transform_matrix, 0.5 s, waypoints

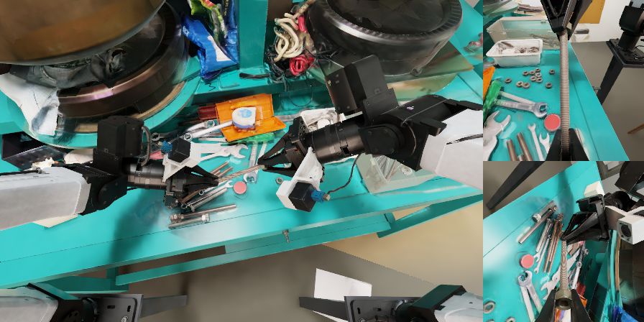R 258 -41 162, 0 81 -58, 39 54 75, 16. L 249 66 98, 3 -94 -33, -100 -5 3, 9. Camera 53 2 551, 47 1 -88, 1 -100 0
right matrix: -0.923 0.385 0.000 0.258 0.224 0.537 0.813 -0.041 0.314 0.751 -0.582 0.162; gripper: 0.016
left matrix: 0.045 -0.998 0.035 0.249 -0.326 -0.047 -0.944 0.066 0.944 0.031 -0.327 0.098; gripper: 0.009

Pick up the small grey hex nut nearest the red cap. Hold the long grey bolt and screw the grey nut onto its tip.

right matrix: -0.270 0.963 -0.009 0.255 0.563 0.165 0.810 -0.039 0.781 0.213 -0.587 0.158; gripper: 0.000
left matrix: 0.030 -0.999 0.030 0.249 -0.317 -0.038 -0.947 0.065 0.948 0.019 -0.318 0.100; gripper: 0.000
